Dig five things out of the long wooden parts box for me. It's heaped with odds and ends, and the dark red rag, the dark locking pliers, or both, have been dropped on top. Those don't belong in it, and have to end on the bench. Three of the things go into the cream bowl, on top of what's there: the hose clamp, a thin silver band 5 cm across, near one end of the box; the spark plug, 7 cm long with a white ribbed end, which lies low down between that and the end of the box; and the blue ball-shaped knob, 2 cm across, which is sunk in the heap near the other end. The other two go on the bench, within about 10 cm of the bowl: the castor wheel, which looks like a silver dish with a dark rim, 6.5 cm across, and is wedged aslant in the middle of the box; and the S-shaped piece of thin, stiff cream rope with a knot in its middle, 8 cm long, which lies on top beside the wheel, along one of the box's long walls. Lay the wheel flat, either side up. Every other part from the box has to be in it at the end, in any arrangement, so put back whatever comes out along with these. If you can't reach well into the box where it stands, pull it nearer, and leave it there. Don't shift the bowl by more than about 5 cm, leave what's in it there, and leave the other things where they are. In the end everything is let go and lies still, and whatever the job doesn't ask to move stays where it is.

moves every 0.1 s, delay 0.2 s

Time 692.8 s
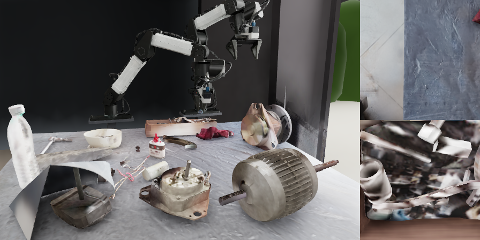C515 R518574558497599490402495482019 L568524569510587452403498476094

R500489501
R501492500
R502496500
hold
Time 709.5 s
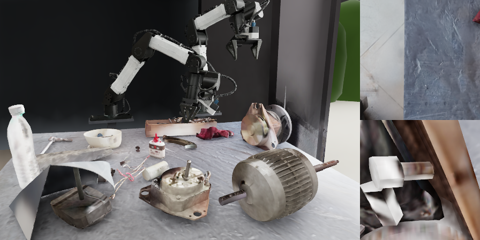C515 R509584545486597479477476405067 L568524569510587452403498476094

R500501502500500501487
R500500502500501501487
R497495501
R495491500
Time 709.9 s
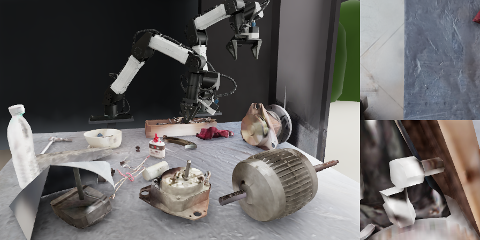C515 R509584545486597479478477405067 L568524569510587452403498476094

R494485499
R492480498
R492475498
R491469497
R491458497
R492447495
R493444493496500500490
R491446492495500501490
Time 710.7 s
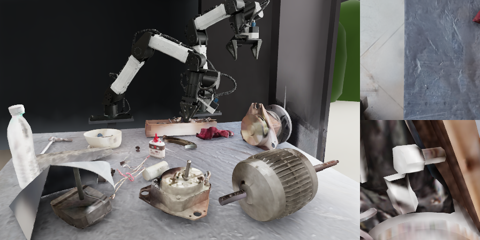C515 R509580547486598484478481404067 L568525569510587452403498476094

R489458490494500501490
R489465489493501501490
R491471488492501501490
R493472487492501500490
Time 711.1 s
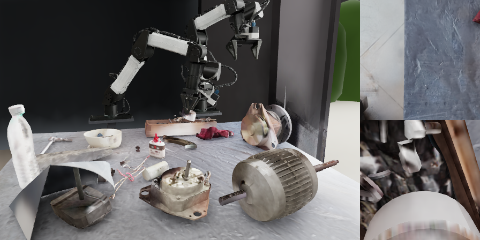C515 R509574548485598487478484404067 L568525569510587452403498476094

R495472486491501499490
R496473485491501498490
R496476487492501498490
R495481488492501499490
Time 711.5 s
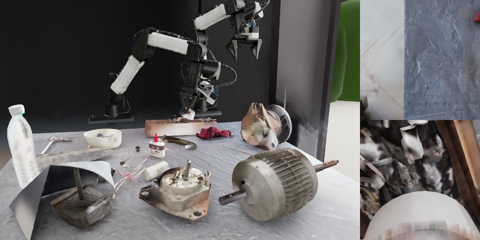C515 R508572548485598487478484404067 L568525569510587452403498476094

R496486489493501500490
R497494491495501501490
R499500494
R499503497
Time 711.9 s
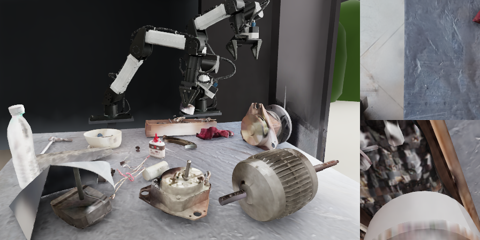C515 R507566546486597481478478405067 L568525569510587452403498476094

R500503499
R501503500
R501503501
R501503501
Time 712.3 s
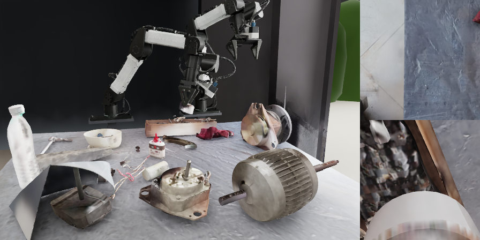C515 R507566545485597480478477405067 L568525569510587452403498476094

R501503501
R501503501
R501503501
R501503501
R501503501
R486502497501502497490
R471501494501505495490
R447498489501510491490
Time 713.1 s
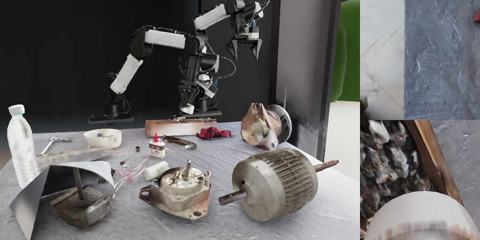C515 R506567545485597480478477405067 L568525569510587452403498476094

R438489483499512484490
R434487481498513480490
R436489480498512478490
R439494480498510479490
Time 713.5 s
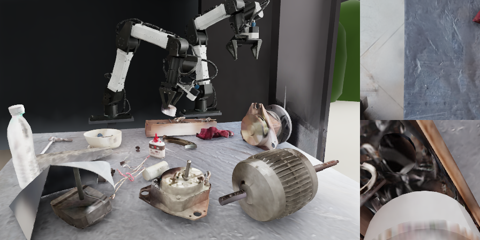C515 R481566541485598483461479410067 L568525569510587452403498476094

R439497481498509480490
R442510481498509479490
R444521482498510478490
R465540486498508479490
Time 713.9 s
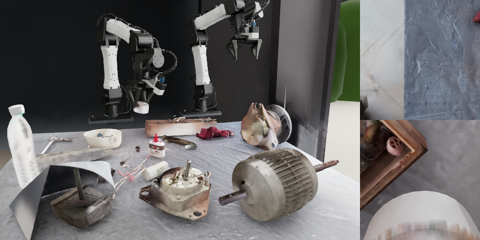C515 R453564535497599484439486422067 L568525569510587452403498476094

R488552487496505479490
R509549487494499483490
R518540484492496485490
R519527480490495489490
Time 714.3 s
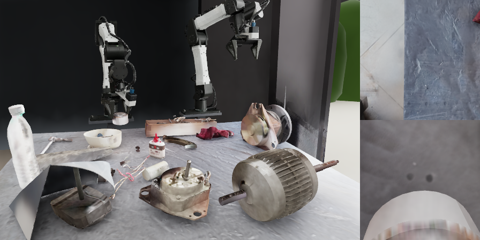C515 R437579536507599489426498433067 L568525569510587452403498476094

R517524482492495491490
R514516487494495493490
R512510489496495494490
R511505492496496494490
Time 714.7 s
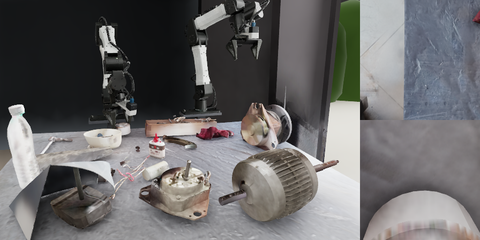C515 R439586533512598484426498432067 L568525569510587452403498476094

R510505494497496495490
R510505496498496495490
R509505497498496495490
R508505497499496496514
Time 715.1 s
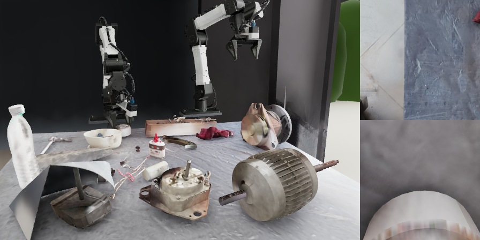C515 R440586532513597482427497432067 L568525569510587452403498476094

R506503498499497497513
R504501498499498498510
hold
R499501502
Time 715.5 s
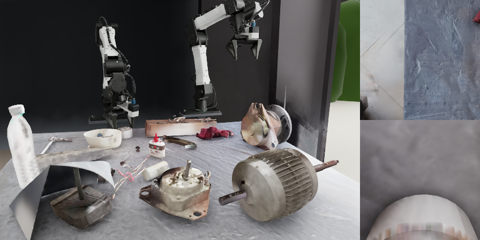C515 R442587531518596481429499430079 L568525569510587452403498476094

R498502503
R498501502
R498501502
hold
